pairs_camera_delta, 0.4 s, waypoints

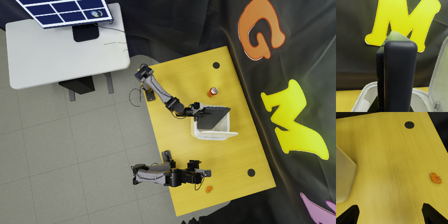R 203 354 1034, 71 5 70, 7 99 -14, 83. L 242 1 986, 99 0 -13, -5 93 -36, 20. Camera 1330, 0 -14 -99

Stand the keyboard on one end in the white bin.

R: position x=+0 y=+0 z=+0 grip=+1 | L: position x=+2 y=-6 z=+16 rotation rx=+0.4 ry=-1.5 rz=-4.1 grip=-20
